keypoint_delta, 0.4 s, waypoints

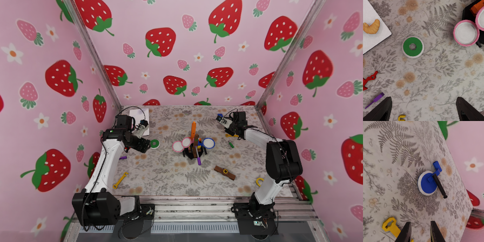R 307 780 600, -5 70 71, 51 -59 62, 25. L -213 689 405, 24 89 39, 89 -4 -46, 82. Camera 886, -1 78 63, 100 1 0

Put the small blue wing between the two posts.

R525523548516493511492488507 L499493497491503506498499499
